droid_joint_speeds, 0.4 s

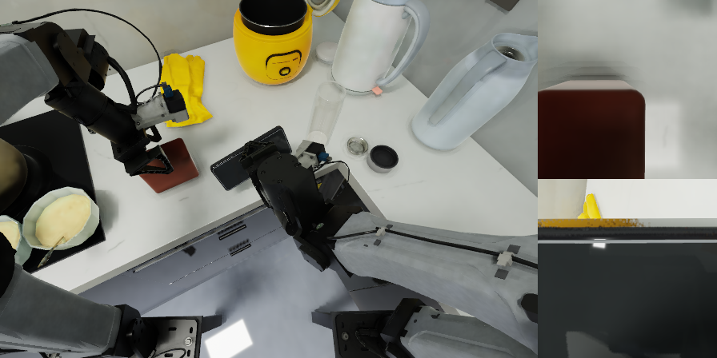R joints 45 86 31 30 19 88, 323 14 115, 84 37 -41, -29 -33 -90, 73. L joints 7 102 84 -71 21 69, 335 208 127, 6 -35 -93, -89 -44 11, 92. Camera 53 0 549, 46 -2 -89, -2 -100 1

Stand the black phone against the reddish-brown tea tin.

[0.00, 0.00, 0.00, 0.00, 0.00, 0.00, 0.35, 0.06, -0.08, -0.25, -0.05, 0.56, 0.00, 0.00]
